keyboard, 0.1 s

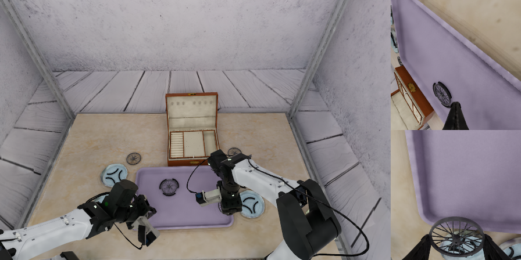R 124 804 345, 3 100 -4, -12 4 99, 64. L -142 806 322, 56 76 34, -65 65 -38, 0. Camera 869, 1 75 66, 100 -1 0

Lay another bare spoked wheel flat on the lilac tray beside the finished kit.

R> a10 w9 e2 x6
